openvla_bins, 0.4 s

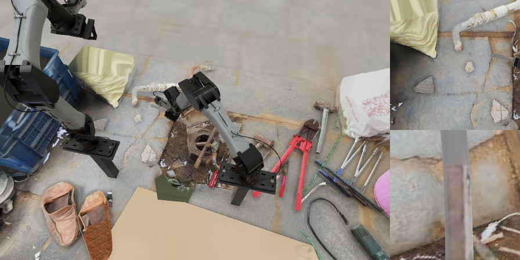R -128 -88 1318, -31 10 94, 49 -83 26, 17. L -397 -336 870, 9 7 99, 97 20 -11, 92. Camera 1192, 0 -51 -86

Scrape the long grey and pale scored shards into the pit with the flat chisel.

93 159 124 128 120 115 0 128 128 128 128 128 128 255
